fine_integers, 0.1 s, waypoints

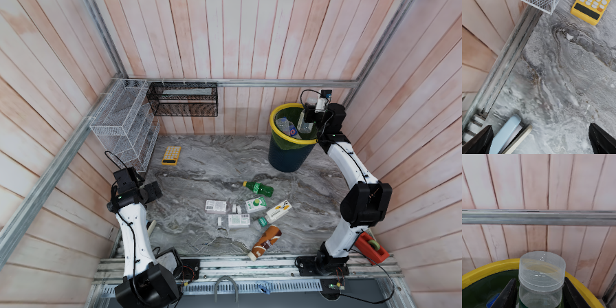R 579 -302 372, 100 1 -8, 1 -100 1, 40. L 243 428 181, 48 23 -85, 45 -89 2, 90. Camera -110 87 895, 62 -2 -78, -3 -100 1
57931,-30239,37246,23089,149,21302,4009,24318,42789,18059,-28348,-6766,-8256,8998

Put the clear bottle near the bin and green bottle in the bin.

57960,-30287,37351,23047,174,21284,0,24296,42735,18060,-28274,-6751,-8235,9080
